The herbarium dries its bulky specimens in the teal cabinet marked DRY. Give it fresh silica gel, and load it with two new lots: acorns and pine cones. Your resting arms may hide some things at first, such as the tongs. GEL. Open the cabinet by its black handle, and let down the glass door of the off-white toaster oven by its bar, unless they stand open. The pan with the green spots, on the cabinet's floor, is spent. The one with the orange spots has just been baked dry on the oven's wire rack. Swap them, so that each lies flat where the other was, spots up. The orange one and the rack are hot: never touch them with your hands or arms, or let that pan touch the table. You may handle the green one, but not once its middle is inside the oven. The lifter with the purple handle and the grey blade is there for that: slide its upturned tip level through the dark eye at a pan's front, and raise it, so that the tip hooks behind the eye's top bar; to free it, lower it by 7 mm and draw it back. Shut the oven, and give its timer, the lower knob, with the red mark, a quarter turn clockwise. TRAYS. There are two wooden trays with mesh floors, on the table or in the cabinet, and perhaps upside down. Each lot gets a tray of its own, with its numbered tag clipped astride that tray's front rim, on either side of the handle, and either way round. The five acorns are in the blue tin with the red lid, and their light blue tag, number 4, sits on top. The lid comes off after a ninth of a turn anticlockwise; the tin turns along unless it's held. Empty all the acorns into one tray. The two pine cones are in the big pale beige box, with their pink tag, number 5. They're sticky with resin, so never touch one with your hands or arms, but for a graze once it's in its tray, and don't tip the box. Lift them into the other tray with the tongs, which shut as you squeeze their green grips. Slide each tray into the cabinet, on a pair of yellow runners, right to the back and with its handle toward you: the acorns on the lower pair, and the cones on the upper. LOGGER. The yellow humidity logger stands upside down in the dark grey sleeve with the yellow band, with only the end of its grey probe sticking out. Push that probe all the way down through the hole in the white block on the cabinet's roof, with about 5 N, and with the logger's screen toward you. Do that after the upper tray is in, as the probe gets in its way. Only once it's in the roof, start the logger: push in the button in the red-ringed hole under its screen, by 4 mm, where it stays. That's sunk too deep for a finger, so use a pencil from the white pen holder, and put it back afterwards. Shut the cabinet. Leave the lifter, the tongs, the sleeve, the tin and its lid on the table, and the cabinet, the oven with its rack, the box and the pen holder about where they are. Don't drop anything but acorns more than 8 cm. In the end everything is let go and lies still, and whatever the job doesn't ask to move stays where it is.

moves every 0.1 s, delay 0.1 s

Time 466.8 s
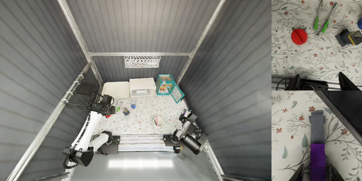C550 R631712333535574557585500447033 L439668330495594533599500513061

R500499501501499500478
R500499500500499500479
R500499500500499500479
hold
hold
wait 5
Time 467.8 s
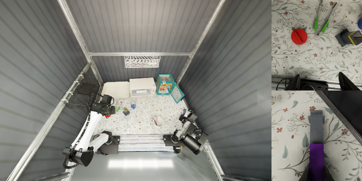C550 R631712333535575557585500448022 L439668330495594533599500513061

hold
hold
R497477498
R493455496501499500490
R479456493501496500490
